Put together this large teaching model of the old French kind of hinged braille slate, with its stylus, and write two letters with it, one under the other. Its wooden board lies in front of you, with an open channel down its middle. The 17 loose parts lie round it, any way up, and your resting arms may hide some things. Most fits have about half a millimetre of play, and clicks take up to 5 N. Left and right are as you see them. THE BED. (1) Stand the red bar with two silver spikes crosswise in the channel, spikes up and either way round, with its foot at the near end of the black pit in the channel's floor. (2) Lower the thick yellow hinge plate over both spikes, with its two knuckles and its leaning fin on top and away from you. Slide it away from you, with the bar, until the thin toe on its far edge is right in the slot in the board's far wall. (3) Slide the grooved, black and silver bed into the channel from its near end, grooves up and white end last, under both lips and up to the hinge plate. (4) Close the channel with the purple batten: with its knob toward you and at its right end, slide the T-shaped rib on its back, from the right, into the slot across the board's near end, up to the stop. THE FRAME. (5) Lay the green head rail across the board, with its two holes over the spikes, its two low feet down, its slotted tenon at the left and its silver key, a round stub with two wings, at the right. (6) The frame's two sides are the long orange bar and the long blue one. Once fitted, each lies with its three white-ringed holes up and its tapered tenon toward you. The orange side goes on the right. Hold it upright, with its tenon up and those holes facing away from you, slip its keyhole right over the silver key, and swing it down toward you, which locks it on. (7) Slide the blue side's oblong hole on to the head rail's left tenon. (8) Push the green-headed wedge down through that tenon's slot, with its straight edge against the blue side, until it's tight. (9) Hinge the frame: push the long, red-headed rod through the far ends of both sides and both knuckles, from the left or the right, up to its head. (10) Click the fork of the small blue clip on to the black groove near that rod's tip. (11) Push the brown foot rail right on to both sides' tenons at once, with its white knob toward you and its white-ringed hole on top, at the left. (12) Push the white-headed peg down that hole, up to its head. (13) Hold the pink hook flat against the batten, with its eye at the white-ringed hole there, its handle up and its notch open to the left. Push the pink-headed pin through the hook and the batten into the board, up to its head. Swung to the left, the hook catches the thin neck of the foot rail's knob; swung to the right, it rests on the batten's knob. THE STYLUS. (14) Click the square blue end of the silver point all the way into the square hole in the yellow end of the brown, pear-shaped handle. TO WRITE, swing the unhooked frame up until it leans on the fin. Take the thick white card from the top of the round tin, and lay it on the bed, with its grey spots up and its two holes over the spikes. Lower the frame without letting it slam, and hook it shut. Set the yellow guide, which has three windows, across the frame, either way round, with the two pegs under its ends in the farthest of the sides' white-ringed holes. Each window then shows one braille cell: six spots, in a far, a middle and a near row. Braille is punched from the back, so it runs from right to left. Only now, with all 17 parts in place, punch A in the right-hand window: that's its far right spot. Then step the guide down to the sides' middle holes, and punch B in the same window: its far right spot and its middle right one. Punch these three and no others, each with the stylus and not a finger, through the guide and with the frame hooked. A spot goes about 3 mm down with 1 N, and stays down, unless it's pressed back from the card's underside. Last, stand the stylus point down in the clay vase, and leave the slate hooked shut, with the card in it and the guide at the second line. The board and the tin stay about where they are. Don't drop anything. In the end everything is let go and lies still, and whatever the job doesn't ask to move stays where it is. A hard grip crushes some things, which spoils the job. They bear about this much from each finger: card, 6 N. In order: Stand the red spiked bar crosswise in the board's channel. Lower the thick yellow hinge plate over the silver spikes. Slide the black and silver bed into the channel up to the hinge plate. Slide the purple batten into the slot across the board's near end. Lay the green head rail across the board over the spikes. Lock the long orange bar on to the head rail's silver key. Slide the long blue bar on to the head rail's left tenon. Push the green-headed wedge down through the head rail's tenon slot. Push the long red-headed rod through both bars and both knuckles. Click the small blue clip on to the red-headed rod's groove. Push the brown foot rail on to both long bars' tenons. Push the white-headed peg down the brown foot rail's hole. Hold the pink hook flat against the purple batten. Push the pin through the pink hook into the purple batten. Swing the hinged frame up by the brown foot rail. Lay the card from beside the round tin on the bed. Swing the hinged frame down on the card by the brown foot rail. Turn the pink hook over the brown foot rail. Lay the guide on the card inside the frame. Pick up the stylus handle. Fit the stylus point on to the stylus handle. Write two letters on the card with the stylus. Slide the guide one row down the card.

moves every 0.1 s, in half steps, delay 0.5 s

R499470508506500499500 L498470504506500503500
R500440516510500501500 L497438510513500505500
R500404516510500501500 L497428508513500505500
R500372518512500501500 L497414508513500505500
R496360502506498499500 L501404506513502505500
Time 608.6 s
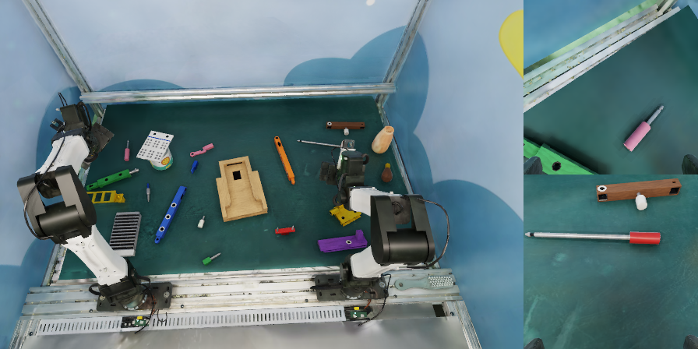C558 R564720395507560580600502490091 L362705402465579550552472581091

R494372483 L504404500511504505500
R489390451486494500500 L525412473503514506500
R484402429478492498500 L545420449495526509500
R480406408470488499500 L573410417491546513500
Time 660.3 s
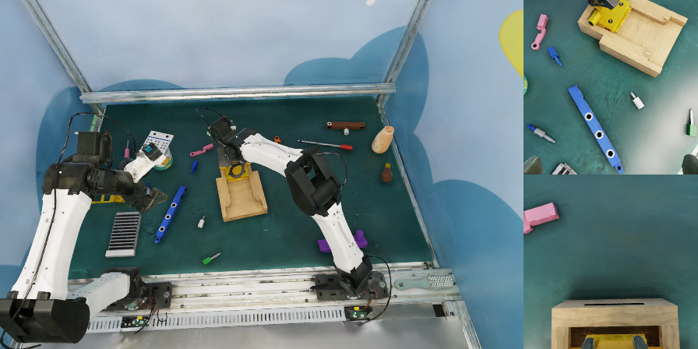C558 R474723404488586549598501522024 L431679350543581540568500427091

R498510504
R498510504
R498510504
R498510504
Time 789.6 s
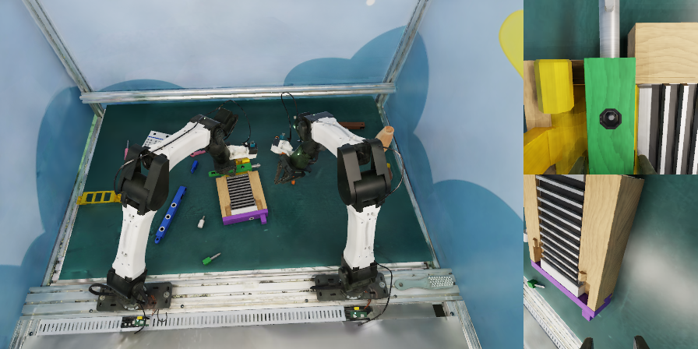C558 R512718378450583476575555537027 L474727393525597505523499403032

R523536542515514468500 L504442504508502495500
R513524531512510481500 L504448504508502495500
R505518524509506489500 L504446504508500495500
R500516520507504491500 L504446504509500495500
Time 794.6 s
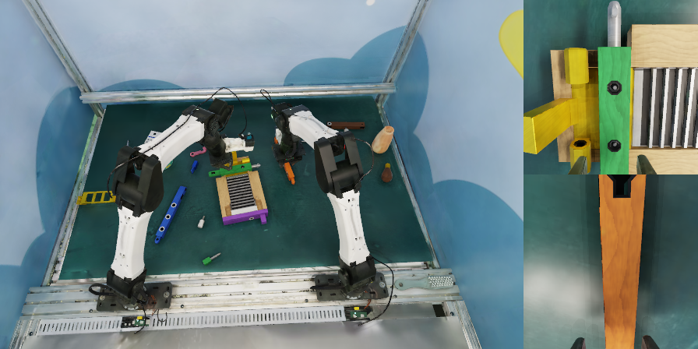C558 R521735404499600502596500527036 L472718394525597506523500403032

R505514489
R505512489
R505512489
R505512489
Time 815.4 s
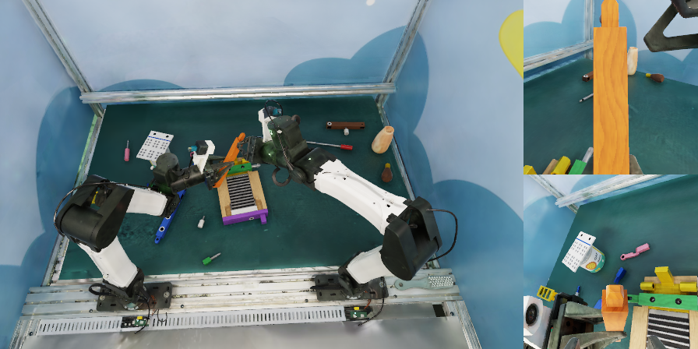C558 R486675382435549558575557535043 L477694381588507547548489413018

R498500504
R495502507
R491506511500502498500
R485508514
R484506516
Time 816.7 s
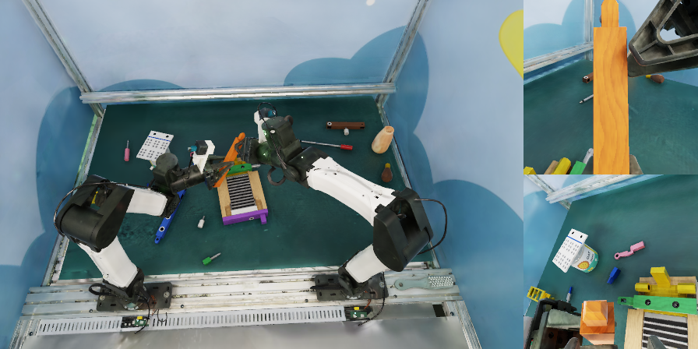C558 R484681385437552558577555534043 L477693381588506547548490413018

R487486506
R488482503
R490482503
R490482501
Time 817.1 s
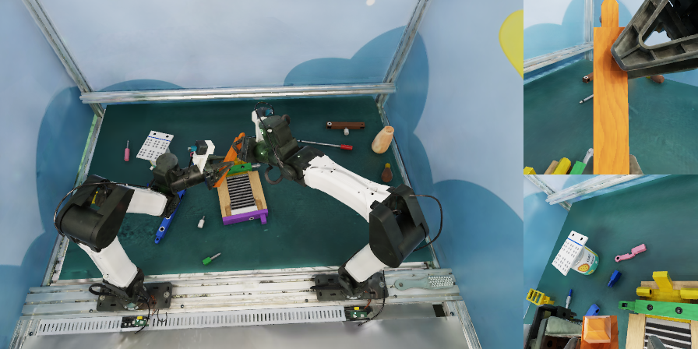C558 R482681386437552558577555534043 L477693381588506547548490413018

R492484501
R492484501
R492484501
R492486501
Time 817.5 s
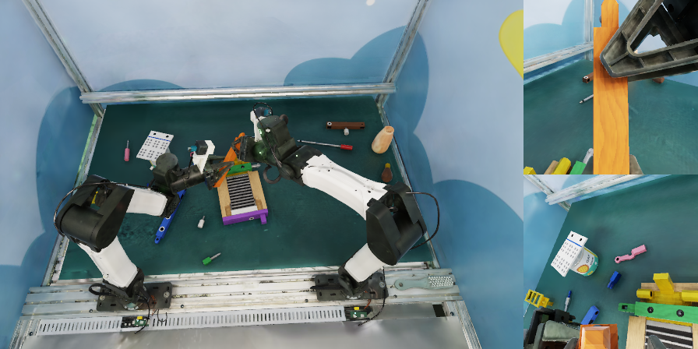C558 R481682387437552558577554534043 L477693381588506547548490413018

R492484501
R492484501
R492486501
R492486501
R492486501
R492486501
R492486501
R494488501
R496492500
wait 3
R500500500500500500492
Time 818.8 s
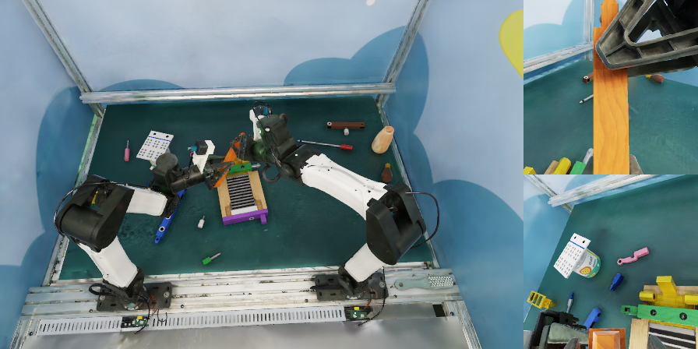C558 R480680387437550559576555535043 L477693381588506547548490413018

R500500500500500500492
R500500500500500502484
R500500500500500500484
R500500498500500500484
R502502498498500500486
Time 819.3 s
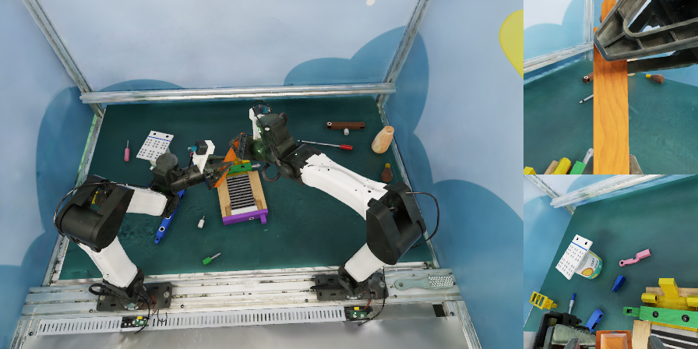C558 R480680387436550559576555535042 L477693381588506547548490413018

R502504500498500500487
R502502500498500500492
R504504500498500500492
R504504500498500500492
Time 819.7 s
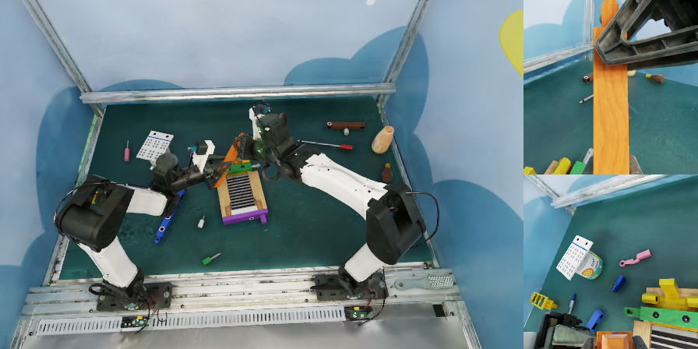C558 R480680387436549559576555536022 L477693381588506547548490413018

R504504500
R504504500
R504504500
R504504500
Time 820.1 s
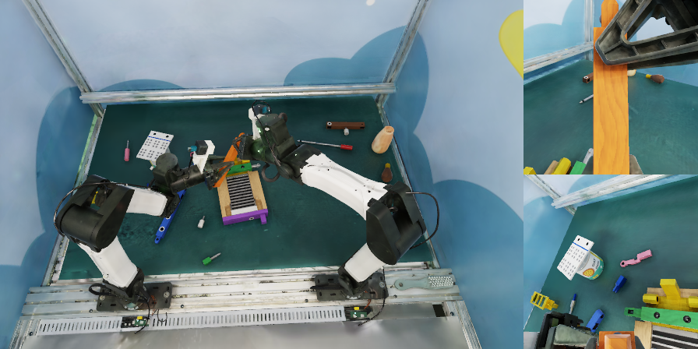C558 R480679387436549559575555536020 L477693381588506547548490413018

R504504500
R504504500
R502504500
R502504498
R502504498
hold
hold
hold
R500504498
R502504498
hold
R500504498
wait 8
L502496498502502500514
L502492498504502500512
L502492498504502500509
R504502500 L502492498
R504502502 L496492498
R504502502 L490492499
R504502502 L481492492
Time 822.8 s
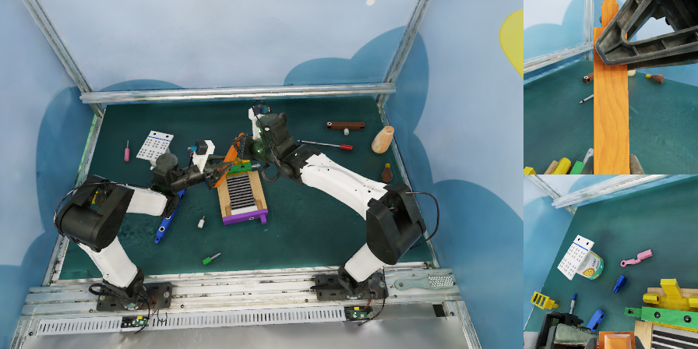C558 R480679387436549559575555536020 L477693381588506547548490413024

R504502502 L474494487502500500500
R504502502 L464492482
R504502502 L461482478
R521482492504504500490 L465480494506500503500
R538462482508506499490 L473484509505500509500
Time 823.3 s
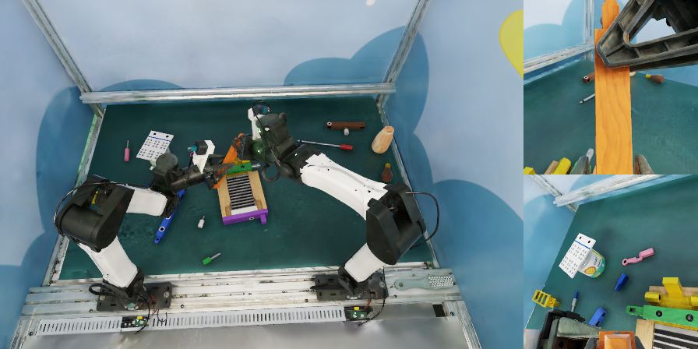C558 R479680387435549558575556536020 L477693381588506547548490413029

R577456471517512486490 L479512530498496522500
R613454467525518475490 L476536555492490533500
R640482490533526454490 L466570574483482546500
R651518515537534435490 L457602579474476557500
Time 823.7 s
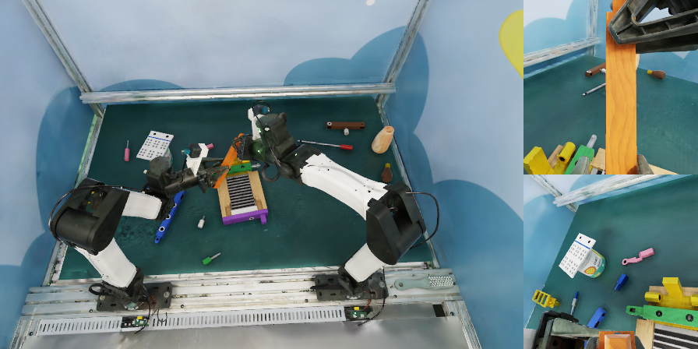C558 R479680387435550558575556536020 L472695379587507548549489414029

R612566570534536428490 L468612554470488560500
R582606602528534422490 L472612533469496562500
R540596608523526439490 L478600517472502553492
R513568599523520455490 L485586506475506545492
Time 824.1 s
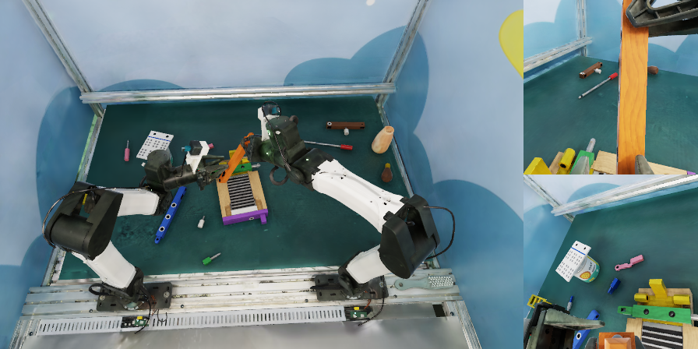C558 R489674384440547565579550536020 L471693381588512545546495411029

R491522565522510477490 L494568503483506532484
R481488542521506490490 L505548506490504519486
R480484522515506492490 L511532507495502511489
R479484512511504495490 L517522510499502506493
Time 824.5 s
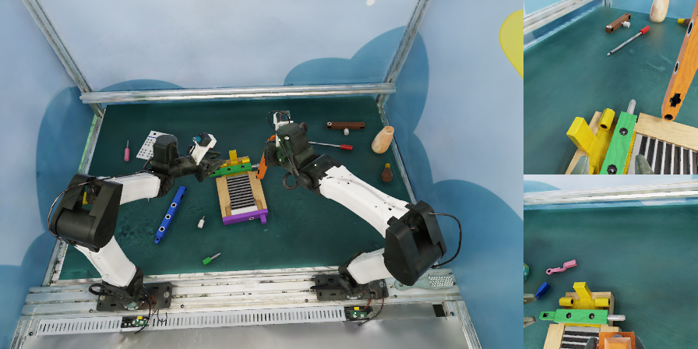C558 R505686392468554578595517528020 L468705391578539549553500415027

R481484508510504497490 L517510510
R485484508508502497490 L513504513
R487484508506502499490 L506506503498500502500
R489484507 L501514494494500503500
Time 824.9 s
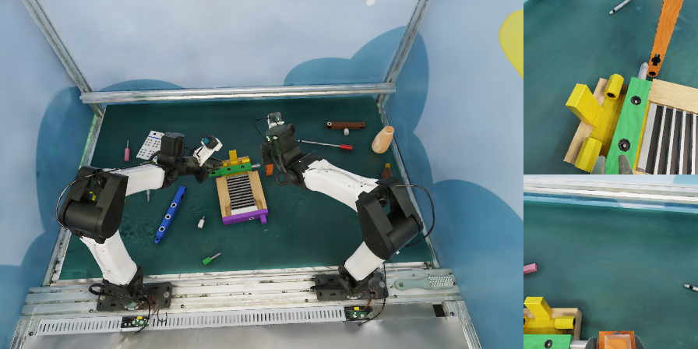C558 R505695401478553582597503524020 L466715393572554544552501415005

R489484507 L499512494
R489484507 L501512494
R489484507 L501512494
R489484507 L501512494
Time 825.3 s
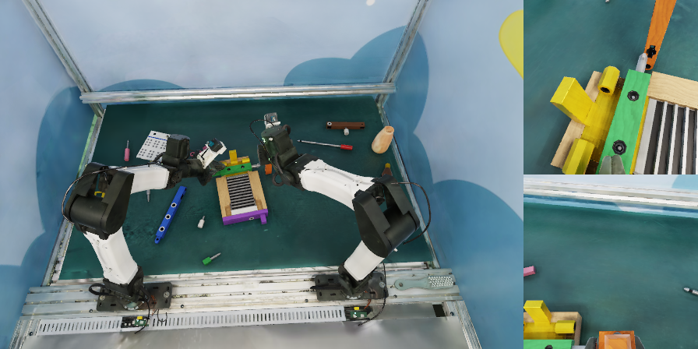C558 R503695401480552583597501523020 L468719393571556543551501414000

R491484507 L501512494
R492484505 L501512494
R496484504 L501510494
R498484504 L500506496
R498484504 L500504498
R498484504
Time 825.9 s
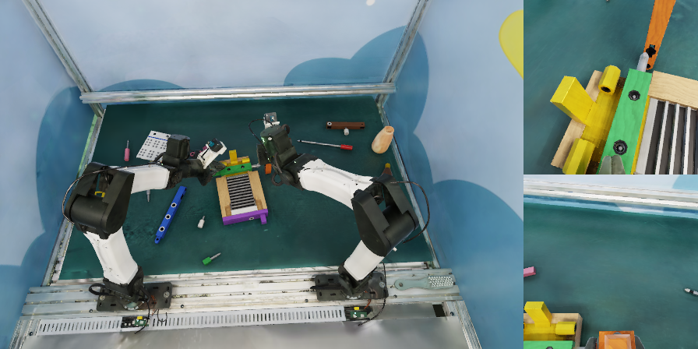C558 R503695402480552583597501523020 L468719393570557543552501414000

R498486504
R498484504
R498486502
R496488502
